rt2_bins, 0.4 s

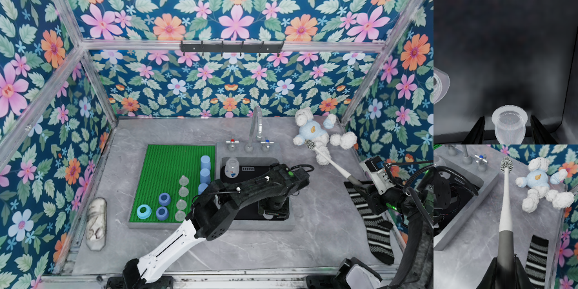R 231 -355 239, 73 22 -65, 44 -88 19, 19. L 240 -120 22, -1 2 -100, -17 -99 -2, 50. Camera -116 86 856, 63 -2 -77, -1 -100 1

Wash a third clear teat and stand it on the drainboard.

0 128 128 128 128 128 128 255 128 128 129 127 128 128 120
